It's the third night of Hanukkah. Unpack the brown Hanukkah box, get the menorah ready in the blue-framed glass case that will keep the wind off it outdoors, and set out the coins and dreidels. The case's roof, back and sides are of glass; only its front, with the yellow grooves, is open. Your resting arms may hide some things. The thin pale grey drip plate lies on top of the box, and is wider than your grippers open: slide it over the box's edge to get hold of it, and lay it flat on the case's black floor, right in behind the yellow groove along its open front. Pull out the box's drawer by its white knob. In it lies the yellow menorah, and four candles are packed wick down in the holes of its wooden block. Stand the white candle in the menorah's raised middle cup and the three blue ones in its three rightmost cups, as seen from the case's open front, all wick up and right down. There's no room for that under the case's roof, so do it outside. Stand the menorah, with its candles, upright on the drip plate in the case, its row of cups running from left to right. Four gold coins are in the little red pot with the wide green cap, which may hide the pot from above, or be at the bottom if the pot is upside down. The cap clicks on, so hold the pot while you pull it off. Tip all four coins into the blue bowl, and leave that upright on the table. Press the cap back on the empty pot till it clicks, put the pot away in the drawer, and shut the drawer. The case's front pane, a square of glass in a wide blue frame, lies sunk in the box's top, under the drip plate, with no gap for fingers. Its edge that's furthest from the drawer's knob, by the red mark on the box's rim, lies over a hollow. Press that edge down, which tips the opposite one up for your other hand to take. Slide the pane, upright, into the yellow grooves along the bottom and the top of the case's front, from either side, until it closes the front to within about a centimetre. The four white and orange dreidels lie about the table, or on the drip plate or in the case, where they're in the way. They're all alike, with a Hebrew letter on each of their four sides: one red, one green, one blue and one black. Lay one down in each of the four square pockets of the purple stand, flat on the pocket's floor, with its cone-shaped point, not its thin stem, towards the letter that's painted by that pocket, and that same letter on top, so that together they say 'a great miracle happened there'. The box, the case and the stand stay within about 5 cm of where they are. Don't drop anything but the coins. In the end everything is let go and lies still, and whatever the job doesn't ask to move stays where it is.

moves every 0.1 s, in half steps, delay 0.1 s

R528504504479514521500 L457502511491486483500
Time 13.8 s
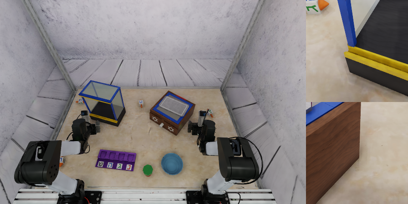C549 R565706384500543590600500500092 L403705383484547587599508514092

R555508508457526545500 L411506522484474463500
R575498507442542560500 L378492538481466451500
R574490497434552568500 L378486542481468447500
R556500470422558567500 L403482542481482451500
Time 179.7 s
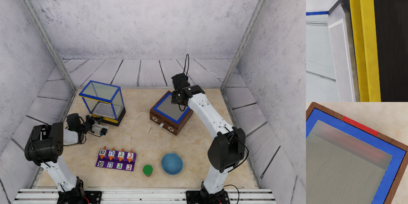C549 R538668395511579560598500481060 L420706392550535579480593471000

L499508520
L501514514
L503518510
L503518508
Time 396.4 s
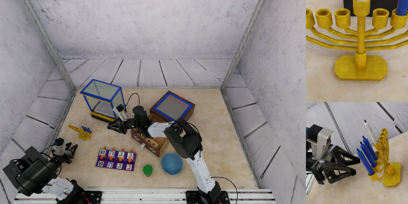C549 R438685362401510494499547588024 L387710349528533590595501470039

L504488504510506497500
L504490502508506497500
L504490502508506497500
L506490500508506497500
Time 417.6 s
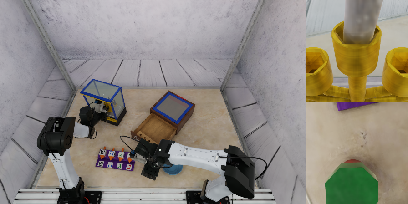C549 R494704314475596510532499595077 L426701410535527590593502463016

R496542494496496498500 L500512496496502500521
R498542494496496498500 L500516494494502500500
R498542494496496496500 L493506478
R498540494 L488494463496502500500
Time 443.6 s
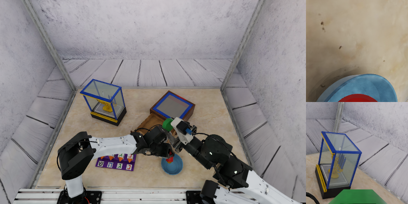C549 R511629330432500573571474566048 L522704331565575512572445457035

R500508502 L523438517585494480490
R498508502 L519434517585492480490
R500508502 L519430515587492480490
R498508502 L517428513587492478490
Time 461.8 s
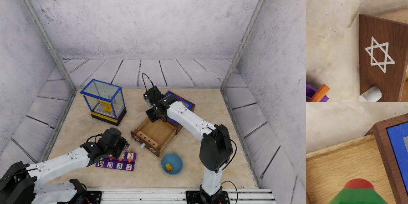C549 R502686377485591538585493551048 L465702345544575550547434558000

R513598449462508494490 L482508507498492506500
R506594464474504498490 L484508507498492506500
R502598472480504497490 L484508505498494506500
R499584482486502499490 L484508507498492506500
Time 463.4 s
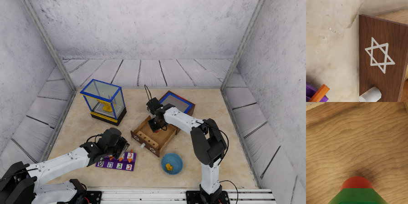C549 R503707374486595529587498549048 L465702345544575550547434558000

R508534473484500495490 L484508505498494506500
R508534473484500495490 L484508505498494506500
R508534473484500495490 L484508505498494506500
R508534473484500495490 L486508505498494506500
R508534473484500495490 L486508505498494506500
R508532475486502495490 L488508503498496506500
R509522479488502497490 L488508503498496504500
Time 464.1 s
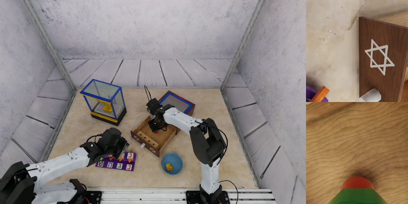C549 R503709372487596525587499549048 L465702345543575551547434558000

R507510486492502499490 L488508503498496504500
R503504492 L490508503498496504500
R502502494 L490508501498496504500
R502502494 L490508501498496504500
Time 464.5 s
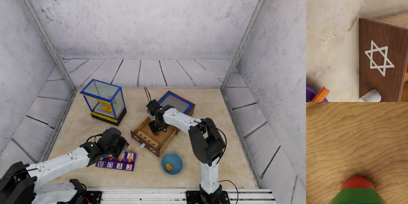C549 R503710371487596523587500549048 L465702345542575551547434558000

R504502494 L490508501498496504500
R504502494 L490508501
R502502494 L492508501
R502502494 L492508499
R502502494 L494508498
R504502494 L494508498
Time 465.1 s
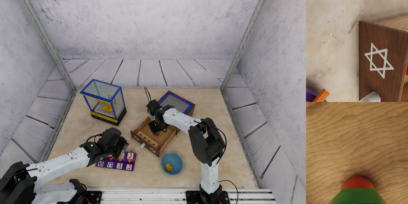C549 R503710371487596523587500549048 L464702346542575552547434559000

R504502494 L494508498
R504502496 L494508498
R502502496 L494508498
R502502496 L494508498
R502502496498500498521 L496508498
R502502496498500498521 L496508496
R502502496498500498519 L496508498
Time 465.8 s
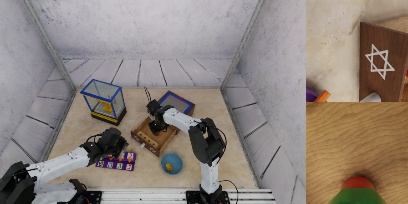C549 R503710371487597523587500549067 L464702346541575552547434559000

R504502498 L498506498
R504502498 L498506498
L498506498
R502490498 L498506498
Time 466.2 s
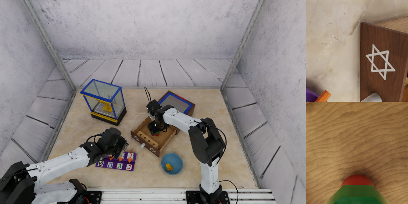C549 R504711371488597523587500549067 L464702346541575552547434559000

R502478498 L498506498
R500448500 L498506498
R498418504 L498504498
R498394504 L520532527
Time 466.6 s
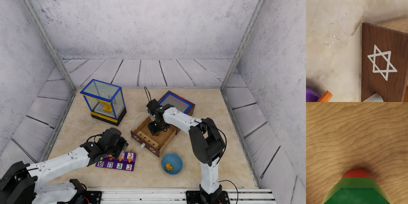C549 R504707371489597521587500549067 L464703345541576551547435559000

R504384498 L540560554
R535388488500506500500 L550550567
R565390480498512498500 L555510571508502493500
R600396473498520496500 L567456580519502483500
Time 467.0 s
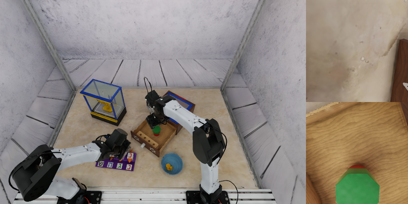C549 R505693372489597522588500547067 L466717350534583545551444565000

R621392476498526496500 L569448582519504483500
R587416480502518498500 L567466580511504489500
R547442483502510500500 L567480580508504493500
R515468485 L572480586506506494500
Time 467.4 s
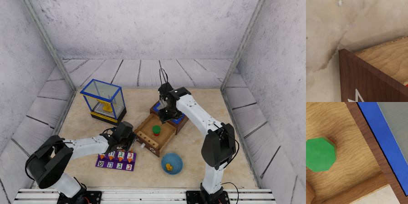C549 R520682370492598520593500537067 L475713362537579549548438563000

R503476490 L574478587508506493500
R500476496 L574478587508506493500
R500476498506498502500 L574478587508506495500
R500476498506498502500 L572476586506506496500
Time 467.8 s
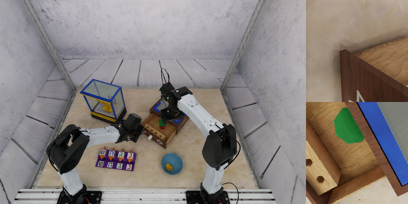C549 R520683369493598519593499537067 L485713375538578550547438562000

R498474498506498502500 L570476584506506496500
R498474498508498501500 L559478570506506496500
R498474500508498501500 L550480557506506496500
R498476500508498501500 L539484542504506496500
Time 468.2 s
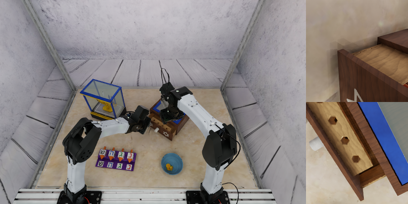C549 R520683369493598518593499537067 L494712386538578551547437562000

R498474500508498501500 L534486536504506496500
R498476500508498501500 L532486534504506496500
R498476500508498501500 L532484536506506496500
R498474500508498501500 L532486536506506496500
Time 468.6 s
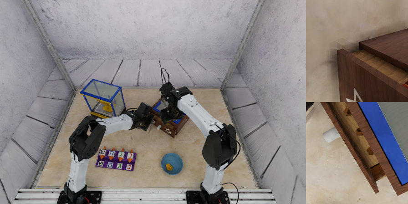C549 R520683369493598518593499537067 L497712390538578550547437562000

R498474500508500501500 L532486536506506496500
R498476500508498501500 L528486528506506496500
R498476500508498501500 L521486521504506496500
R498476500508498501500 L515486513504506496500
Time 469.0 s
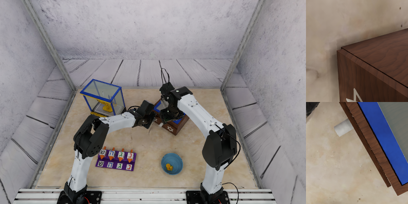C549 R520683369493598518593499537067 L500712393538578550547437562000

R498476500508498501500 L515486513504506496500
R498476500508498501500 L515486513506506496500
R498476500508498501500 L515486511506506496500
R498476500506500502500 L515486513506506496500
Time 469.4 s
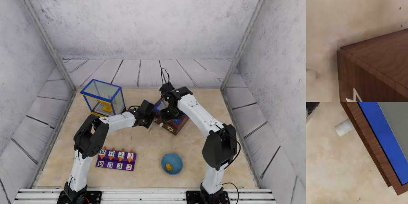C549 R520682369493598519593499537067 L499712393538578550547437562000

R500480502 L515486513506506496500
R502490502 L515486513506506496500
L515486511506506496500
R504502498 L515486511506506496500
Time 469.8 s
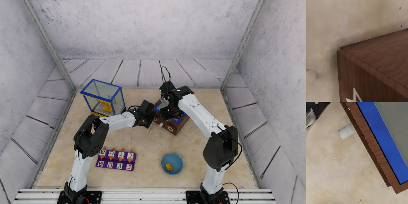C549 R520679369492597522593500537067 L499712393538578550547437562000

R504502498 L515486511506504496500
R504502498 L515486513506504496500
R504502498 L515486511506504496500
L515486511506504496500
L515486511506504496500
L515486511506504496500
L515486511506504496500
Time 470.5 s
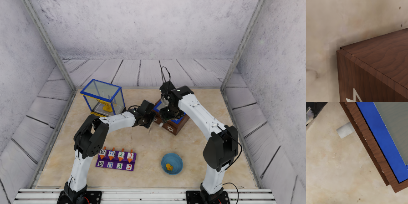C549 R520679369493597521593499537067 L499712393538578550548437562000

L515486511506504496500
L515486511506504496500
L515486511506504494500
L515486511506502494500
L515486511506502494500
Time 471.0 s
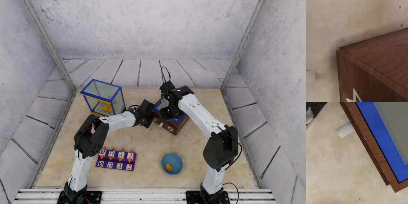C549 R520679369493597521593499537067 L499712393538578549549438561000

L515486511506502494500
R522500537506492504460 L502488496506502494500
R545500573512486507460 L489488479506500494500
R561500608517480511460 L478480463506500494500
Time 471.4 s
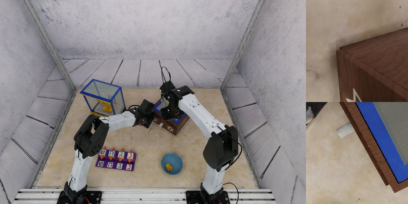C549 R523679371492597523593499538028 L499713393539578549549437561000

R564500628521476513472 L467464450504500494500
R549504635523468513482 L469422450506500494500
R543512635521464513500 L471396452508500493500
R543512634521462515500 L499386460515500487536
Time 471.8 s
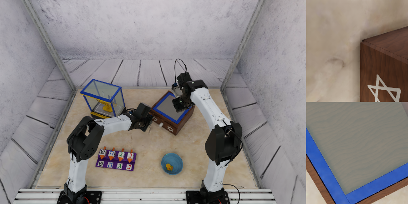C549 R536678389487594531591499542000 L495707387540576552547434559000

R545510633521462515500 L522398463519500483536
R549508631521464515500 L554412470527498478524
R547508629521462515500 L579414477534498472500
R524514585513468513500 L589404486542496465500
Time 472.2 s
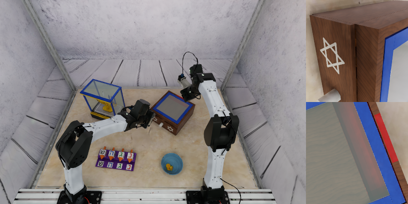C549 R547676410478589541585497552000 L503692384549564559541423548035

R503522540505476510500 L590390496547492459500
R486526503497482508500 L554416500536490468500
R478522501496484506500 L524448502521490479500
R480522503496488506500 L498482504507492490500
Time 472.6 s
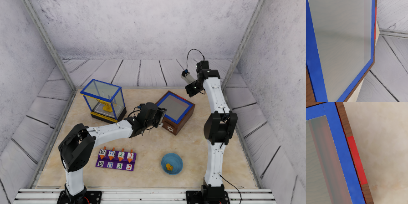C549 R550677415474587542582497557000 L516679383558542570528409531035

R482522503496490506500 L492500501502492496500
R482520505496490506500 L492506497498494498500
R482520507496490506500 L490510497498494500500
R484520507498492506500 L490512497
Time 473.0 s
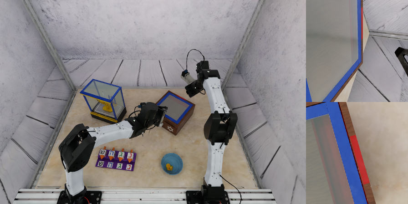C549 R550677414473587541582498558000 L516677384558540571526408530035

R485520509498492506500 L492512495
R485522509498492506500 L492512495
R485522509498492506500 L492512495
R485522509498492506500 L492512495
R485522509498492506500 L492512495
R485522509498492506500 L492512495
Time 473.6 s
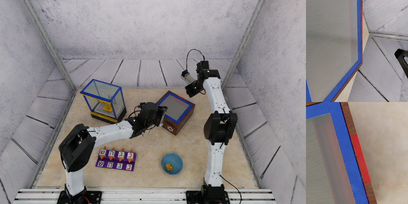C549 R550676414473587541581498558000 L516677384558539572526408530035

R487522509498492504500 L492512495
R489522509498494504500 L492508495
R492518507 L496500498
R496510506 L498496498
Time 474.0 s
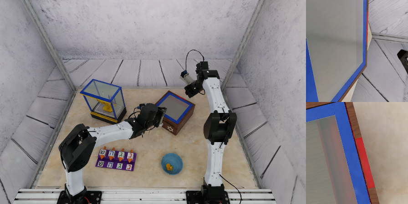C549 R549678415470587540580500560000 L515679384556541572526409531035

R496506506 L498496498
R498508506 L498496498
R498508506 L498496498
R498506506 L498496498
R498506506 L498496498
R498506506 L498494498
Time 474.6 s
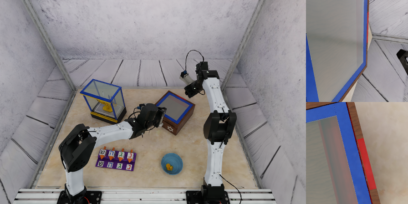C549 R548678415469587540580500560000 L514680384556541572526409532035

R498506506 L500492498
R498506506 L500492498
R498506506 L500492498
R498530506 L498492500
R498556506 L498492500
R498574504500502500500 L500492500
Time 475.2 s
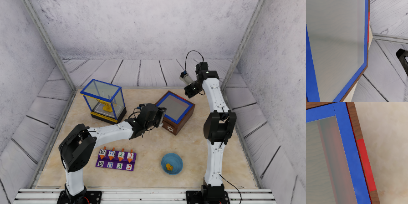C549 R548685414469588537580503560000 L514680384556541572526409532035

R499556510508502499500 L500492498
R499516520518502499500 L500492498
R500490524522502499500 L500492498
R499486520518502499500 L500492498
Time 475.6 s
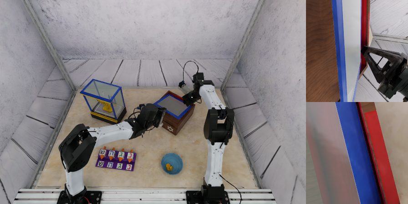C549 R548698414469589535580504560000 L514680384556541572526409532035

R499494512512502499500 L500492498
R498502506506502500500 L498492500
R500508502 L498492500
R500508500 L498492500
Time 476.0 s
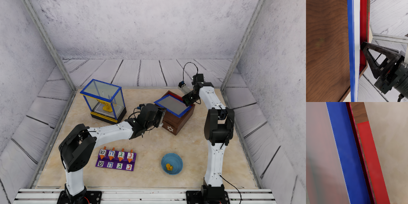C549 R548699416469587539580501561000 L514680384556541572526409532035

R500514498 L500492498
R501518488496502498500 L500492498
R503524480490502497500 L500492498
R504530474486504497500 L500492500
